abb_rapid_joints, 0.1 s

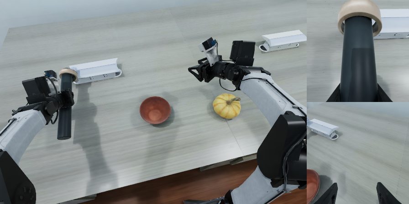R joints -16 108 84 -16 -40 -27, 518 -290 215, 75 45 -49, 50 -87 -2, 63. L joints 4 119 87 -11 5 3, 563 277 118, 73 -3 -68, -3 -100 2, 45. Camera 101 -12 701, 50 -12 -86, -23 -97 0
T_ROB_R: MoveAbsJ [-16.3,107.6,84.4,-16.2,-39.6,-26.7], vmax, fine, tool0;
T_ROB_R: g_MoveTo 62.9;
T_ROB_L: MoveAbsJ [4.3,118.8,86.7,-11.3,5.3,3.1], vmax, fine, tool0;
T_ROB_L: g_MoveTo 45.1;

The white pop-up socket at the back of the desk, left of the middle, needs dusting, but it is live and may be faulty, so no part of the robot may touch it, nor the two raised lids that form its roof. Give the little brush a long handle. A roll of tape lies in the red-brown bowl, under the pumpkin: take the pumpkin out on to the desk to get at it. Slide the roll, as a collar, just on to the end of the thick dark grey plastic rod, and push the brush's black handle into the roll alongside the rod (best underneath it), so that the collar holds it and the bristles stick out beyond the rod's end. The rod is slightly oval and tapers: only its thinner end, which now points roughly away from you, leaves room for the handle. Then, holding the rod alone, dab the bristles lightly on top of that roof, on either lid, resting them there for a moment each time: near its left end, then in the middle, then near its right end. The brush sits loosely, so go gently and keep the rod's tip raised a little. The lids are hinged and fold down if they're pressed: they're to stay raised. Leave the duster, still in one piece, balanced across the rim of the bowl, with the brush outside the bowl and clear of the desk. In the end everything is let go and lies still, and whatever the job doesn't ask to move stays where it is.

T_ROB_R: MoveAbsJ [-16.2,107.7,84.7,-16.1,-39.5,-26.7], vmax, fine, tool0;
T_ROB_R: g_MoveTo 63.9;
T_ROB_L: MoveAbsJ [3.8,119.8,88.0,-10.3,2.9,2.8], vmax, fine, tool0;
T_ROB_L: g_MoveTo 0.0;
